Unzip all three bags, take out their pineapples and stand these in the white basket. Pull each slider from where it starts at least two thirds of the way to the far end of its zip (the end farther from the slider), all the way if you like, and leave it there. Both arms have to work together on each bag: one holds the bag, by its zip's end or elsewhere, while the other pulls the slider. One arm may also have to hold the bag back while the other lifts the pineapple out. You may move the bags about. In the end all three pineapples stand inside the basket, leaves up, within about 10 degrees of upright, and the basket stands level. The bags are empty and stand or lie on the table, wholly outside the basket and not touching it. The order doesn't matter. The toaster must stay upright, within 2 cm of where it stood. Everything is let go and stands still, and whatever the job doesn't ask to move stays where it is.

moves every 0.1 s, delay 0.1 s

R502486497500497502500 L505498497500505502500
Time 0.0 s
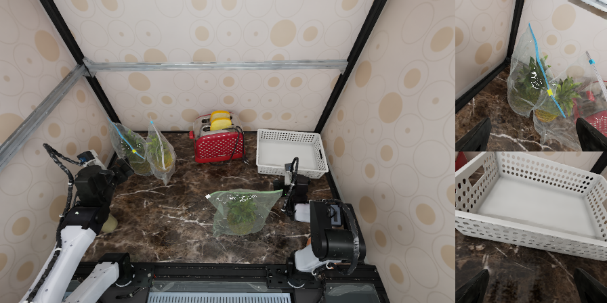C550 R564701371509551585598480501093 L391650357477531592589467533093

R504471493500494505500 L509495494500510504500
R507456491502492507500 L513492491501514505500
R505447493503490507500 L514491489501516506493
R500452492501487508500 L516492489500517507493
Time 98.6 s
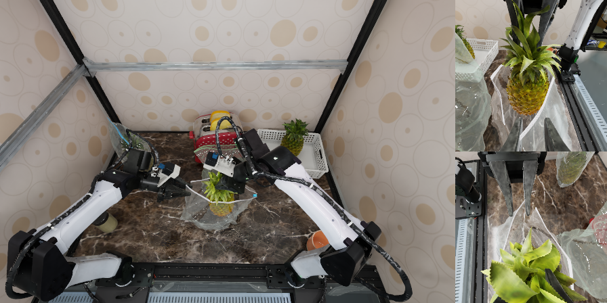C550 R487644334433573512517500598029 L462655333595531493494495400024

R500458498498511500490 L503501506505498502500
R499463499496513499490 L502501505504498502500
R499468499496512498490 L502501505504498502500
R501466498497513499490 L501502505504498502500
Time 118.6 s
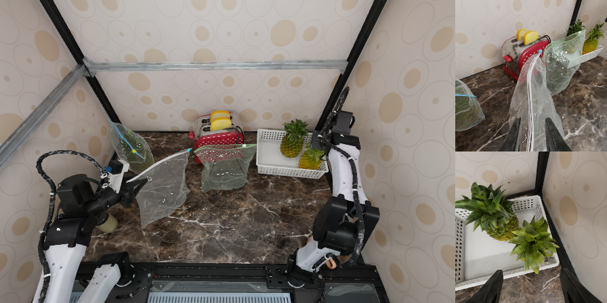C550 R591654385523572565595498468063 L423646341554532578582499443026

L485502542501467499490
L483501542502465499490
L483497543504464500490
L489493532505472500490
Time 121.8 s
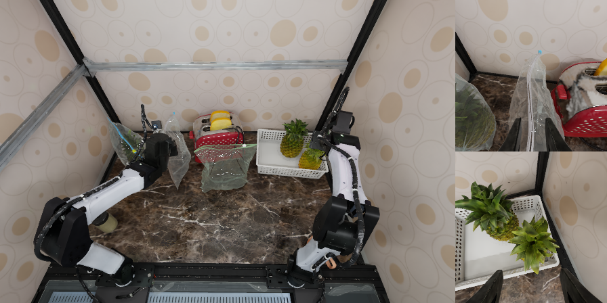C550 R591654385523572565595498468063 L430654393487532594599498515026

L498502499
hold
hold
hold
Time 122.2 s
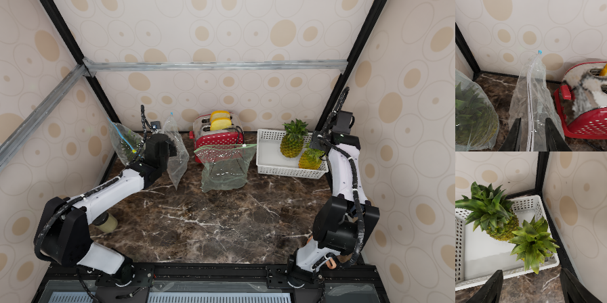C550 R591654385523572565595498468063 L429655392485532593599499517026

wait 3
L501501500499501500518
L501501500499501500518
L501501500499501500514
hold
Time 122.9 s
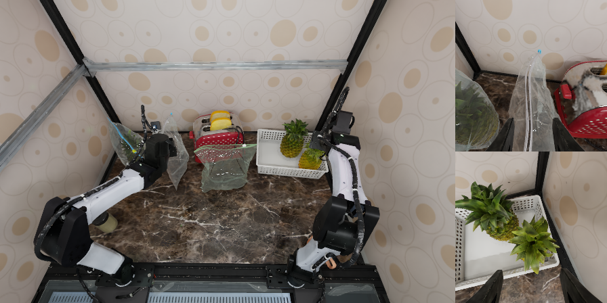C550 R591654385523572565595498468063 L429655392484533593599500517042

hold
hold
L501498500501501499518
L501498501501501499519
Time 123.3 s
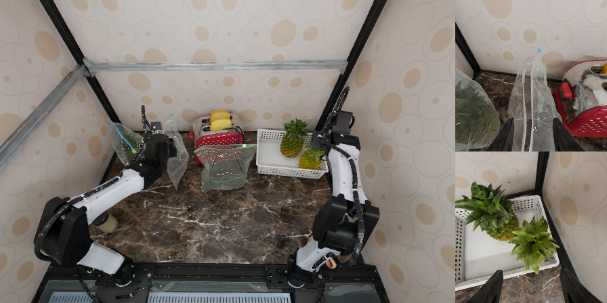C550 R591654385523572565595498468063 L429656392485533593599500516046

L501498500501500500510
L501498500
L500498500
hold
L501482497
L501466494
L501452491
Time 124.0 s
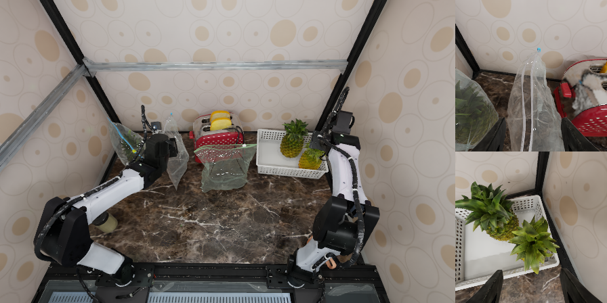C550 R591654385523572565595498468063 L429656392485534593599500516060

L498438489
L484446487500494498500
L472460487497489498500
L460480490493484498493
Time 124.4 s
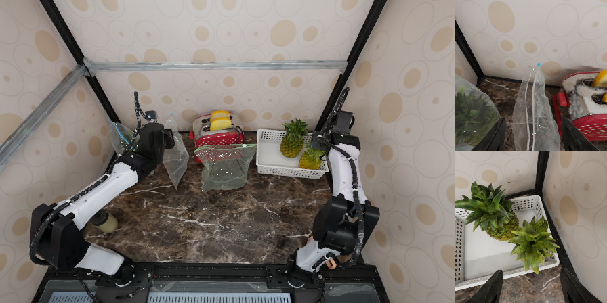C550 R591654385523572565595498468063 L428641391484533593598499517060

L450493492491481498492
L454499493491482498495
L456504495491482497500
L457509498491482497500
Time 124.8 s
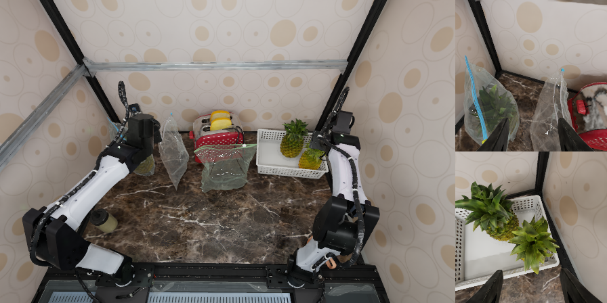C550 R591654385523572565595498468063 L415637391470539587594498533053

L462509498492484497500
L461509499493483497495
L464508499494483496495
L465507500494483496500
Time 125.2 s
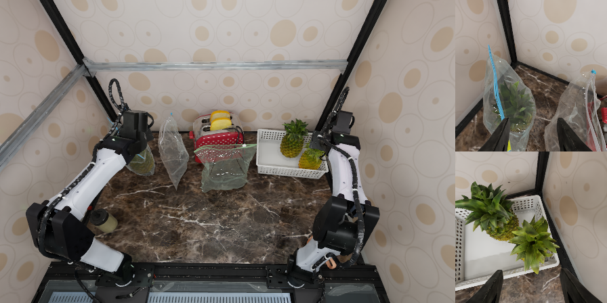C550 R591654385523572565595498468063 L403641392459547578588499548050

L475504498496487497500
L479503497496489498500
L481502496497491498500
L480500498498490499500
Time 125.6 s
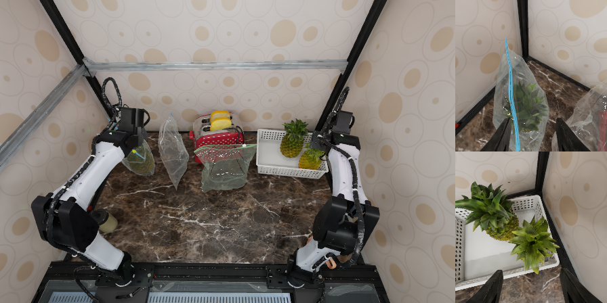C550 R591654385523572565595498468063 L396644393452553570582498558049

L481501498498491499500
L485500498498492499500
L487499498498493500500
L487498498499493500500
